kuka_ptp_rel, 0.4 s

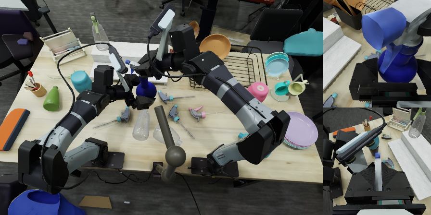R joints 40 81 83 -33 -30 -13, 267 91 343, 25 86 -44, 95 -31 -6, 15. L joints -13 55 36 -15 43 21, 259 56 200, 43 -80 -42, -86 -50 7, 84. Camera -186 -20 849, 49 2 -87, 7 -100 1

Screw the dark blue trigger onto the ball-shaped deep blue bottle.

R: PTP_REL {A1 0.14, A2 -0.22, A3 -0.46, A4 0.57, A5 0.28, A6 0.15}
R: GRIP(0.0)
L: PTP_REL {A1 -0.32, A2 0.14, A3 0.38, A4 -0.53, A5 -0.34, A6 0.06}
L: GRIP(44.1)
